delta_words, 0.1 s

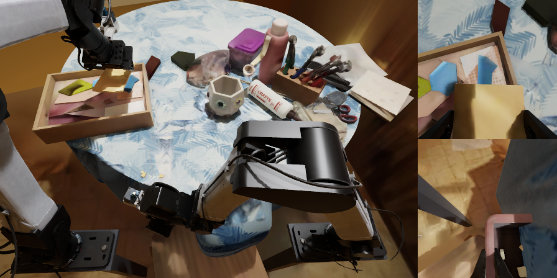R -150 623 180, -64 74 21, 30 -1 95, 10. L -260 403 542, 2 87 49, 100 0 -4, 80. Camera 558, 2 82 58, 100 -2 0

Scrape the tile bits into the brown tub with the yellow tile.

R right 3 up 16 near 8 tipleft 3 close 10 L right 58 up 16 near 53 tipaway 3 cw 2 tipright 1 close 41
